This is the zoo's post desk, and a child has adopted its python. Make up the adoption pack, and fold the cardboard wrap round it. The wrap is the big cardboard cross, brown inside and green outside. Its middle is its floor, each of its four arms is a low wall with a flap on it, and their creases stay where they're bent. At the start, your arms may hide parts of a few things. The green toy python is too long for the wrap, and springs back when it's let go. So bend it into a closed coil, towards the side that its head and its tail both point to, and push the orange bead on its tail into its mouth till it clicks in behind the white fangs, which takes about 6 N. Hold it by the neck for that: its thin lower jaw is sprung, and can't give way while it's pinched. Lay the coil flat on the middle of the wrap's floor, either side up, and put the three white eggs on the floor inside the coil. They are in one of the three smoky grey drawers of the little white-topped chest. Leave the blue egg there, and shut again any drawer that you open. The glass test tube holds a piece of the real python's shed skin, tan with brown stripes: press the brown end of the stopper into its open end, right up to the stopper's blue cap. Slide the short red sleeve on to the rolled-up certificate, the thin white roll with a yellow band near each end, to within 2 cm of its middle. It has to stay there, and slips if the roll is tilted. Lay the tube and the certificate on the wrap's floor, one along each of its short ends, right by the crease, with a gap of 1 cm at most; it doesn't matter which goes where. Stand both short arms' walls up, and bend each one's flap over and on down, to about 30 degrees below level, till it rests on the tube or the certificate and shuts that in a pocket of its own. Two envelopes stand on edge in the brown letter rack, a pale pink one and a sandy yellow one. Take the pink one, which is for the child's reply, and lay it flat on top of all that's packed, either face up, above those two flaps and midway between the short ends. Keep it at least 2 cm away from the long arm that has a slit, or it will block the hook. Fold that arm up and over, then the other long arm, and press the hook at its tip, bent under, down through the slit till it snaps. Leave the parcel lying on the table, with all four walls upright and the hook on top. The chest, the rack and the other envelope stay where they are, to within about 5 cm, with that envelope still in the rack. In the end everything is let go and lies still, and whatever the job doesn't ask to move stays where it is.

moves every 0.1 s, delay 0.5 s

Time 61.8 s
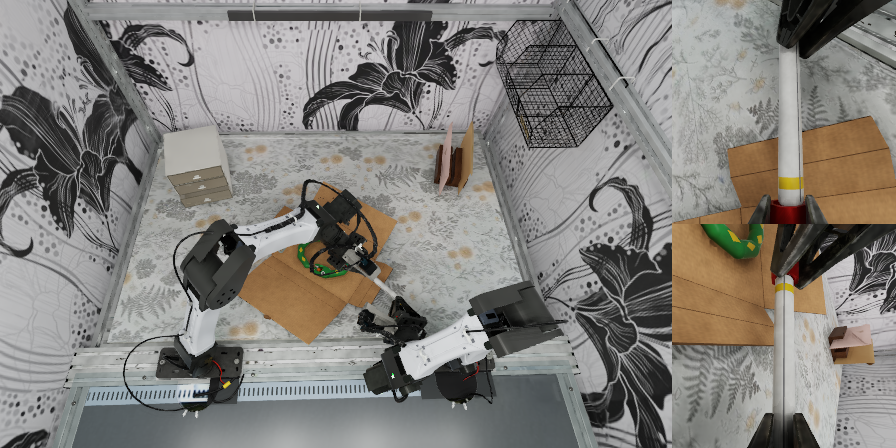C560 R546716323494538592534414537013 L528716341562572469435526429020

L499500498
hold
hold
hold
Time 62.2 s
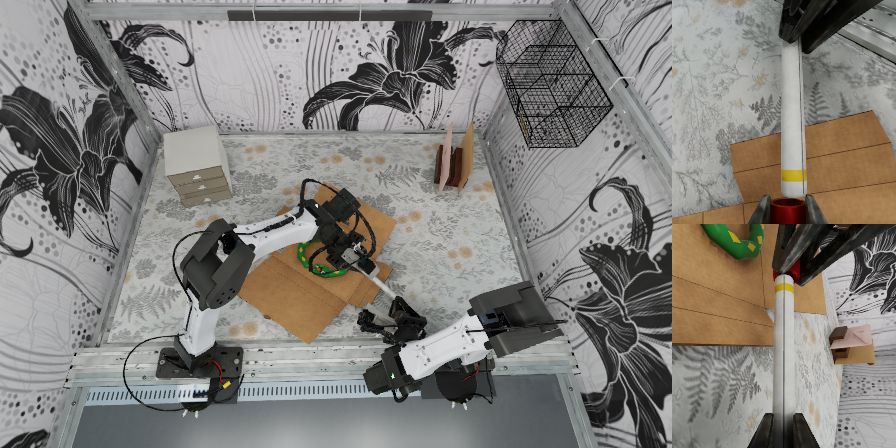C560 R546716323494538592534414537013 L528716341563572470435527429020

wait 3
L500498499
L500498499
L500498499
L500497499
L500497499
L500497499
L501497499
L501497499
L503497498
L504497496
L505497496
L505498496
L505498496
L505499497
L504498499
L504498499
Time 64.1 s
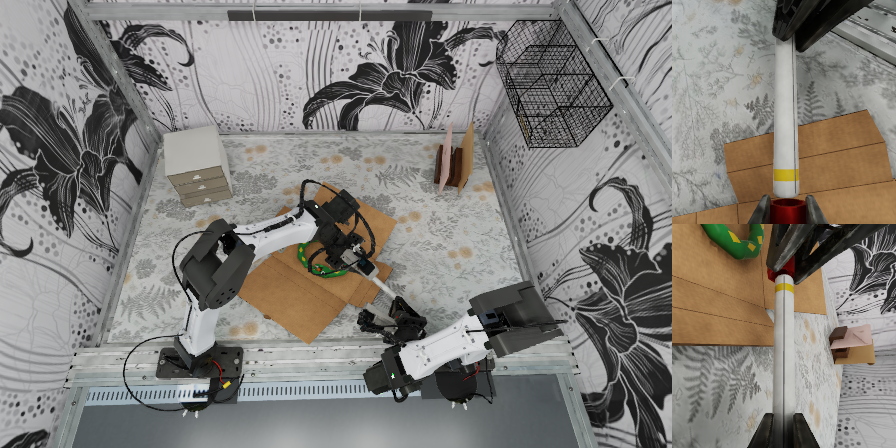C560 R546716323494538592534414537013 L527717340562572469434526429020

L504499499
L504498499
L504499499
L503498499
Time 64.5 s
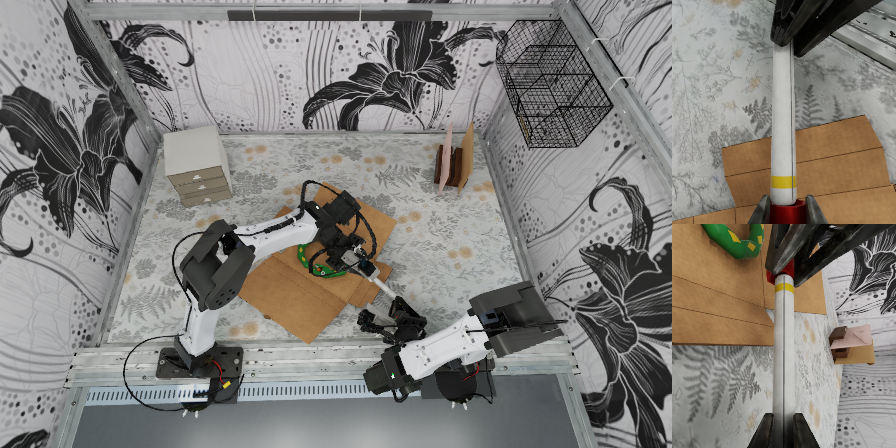C560 R546716323494538592534414537013 L528717340562572469435525429020

L503498499
L502498499
L502498499
L502498499
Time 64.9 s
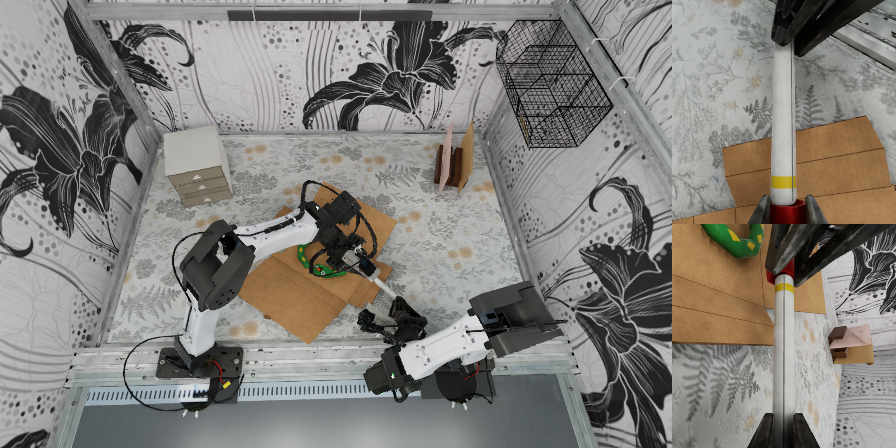C560 R546716323495538592534414537013 L528717340562572469435525428020

L502498499
L502498499
L502498499
L502498499
L502498499
L502498499
L499498501
L496498504
L497498505
L497497507
L497497507
L497497506
L496498507
R502499501 L496499508
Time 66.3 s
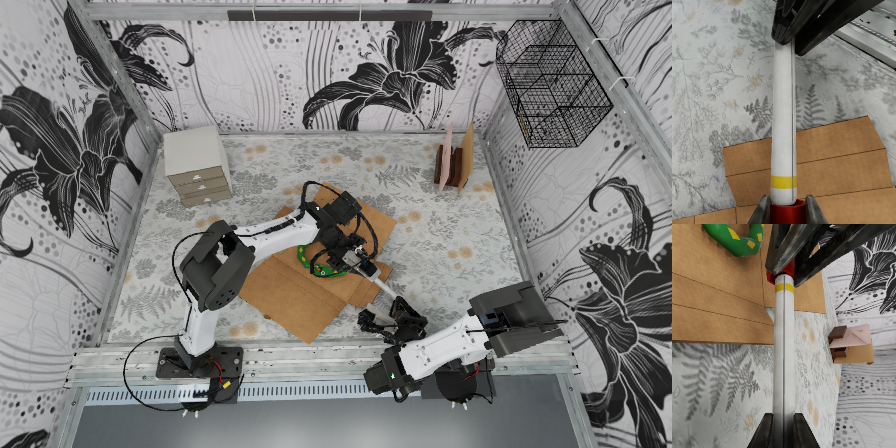C560 R546716323495538592534413537013 L528717340562573470435525428020

R502499501 L495500509
R502499501 L495500509
L496500507
L497501506
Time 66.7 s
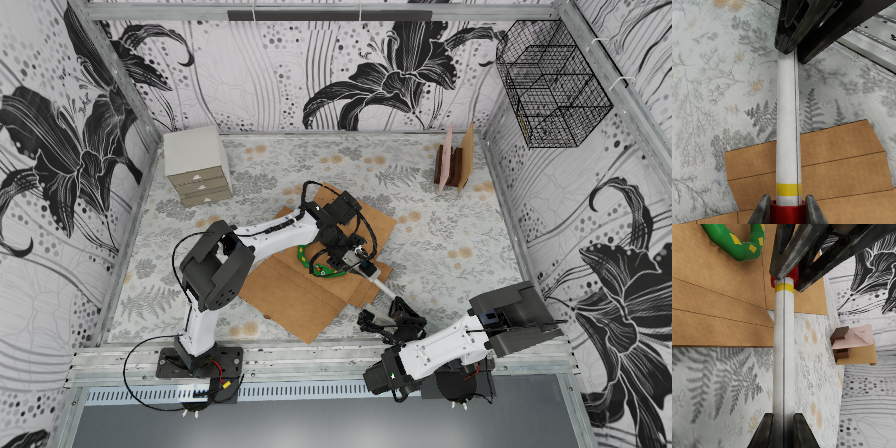C560 R546717323494538592535414538013 L528716339562572469435526429020

R502500500 L497502506
R502501500 L498502506
R502501499 L498503506
R502501499 L499503504
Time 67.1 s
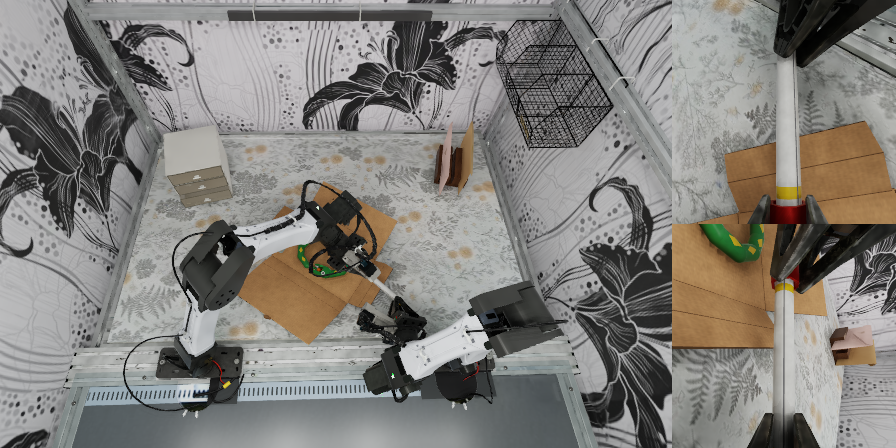C560 R545716323494538592535414537013 L528716339563571468434526430020

R502501499 L500503503
R502502500 L500504500
L499505498
L499505498
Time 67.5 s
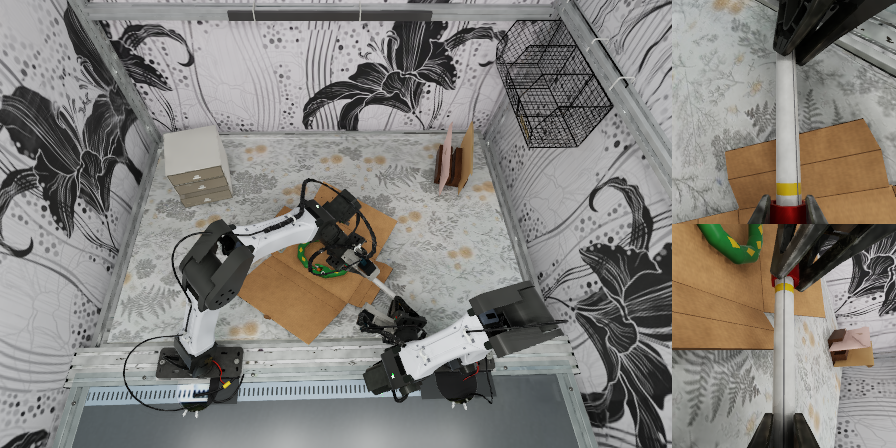C560 R545716323493537593534414537013 L528715340562572468434526429020

L499505498
L499505498
L499504497
L499504497
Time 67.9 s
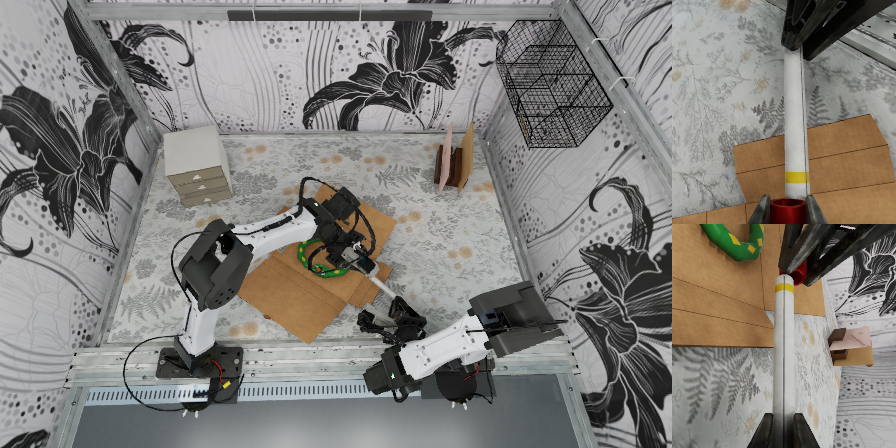C560 R546716323494537593534413537013 L528715341563571469435527429020

L499504498
L499504498
L499505498
L499506497
